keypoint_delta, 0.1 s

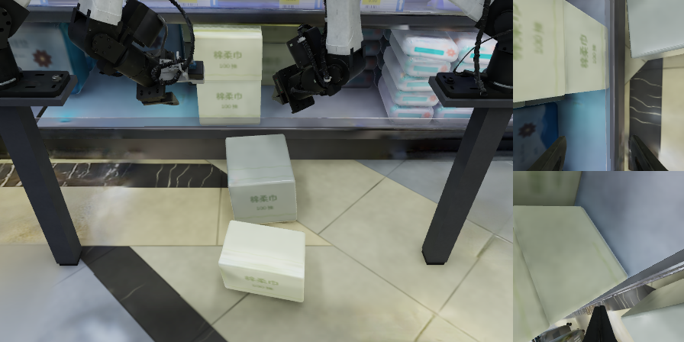R 55 553 953, -49 62 62, 40 78 -47, 0. L -175 485 864, 38 71 59, 0 64 -77, 60. Camera 361, 1 64 77, 100 -1 0

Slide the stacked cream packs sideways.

R502542549492501492493501493 L476500489503498497501508493
